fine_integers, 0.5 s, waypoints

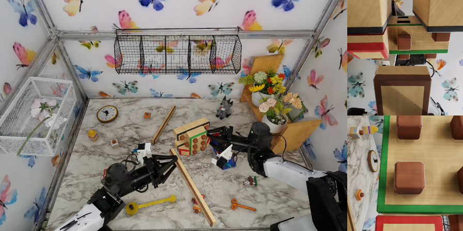R 324 -64 229, 32 94 -6, 9 4 100, 31. L 199 58 263, 44 -90 3, 6 7 100, 31. Camera -120 62 867, 65 0 -76, -1 -100 0
32401,-6369,22874,4308,21262,20179,3126,19885,5819,26297,14883,4126,2918,3075

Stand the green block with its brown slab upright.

32375,-6359,22846,4316,21285,20174,1574,20640,5858,26604,15158,4320,2791,1566
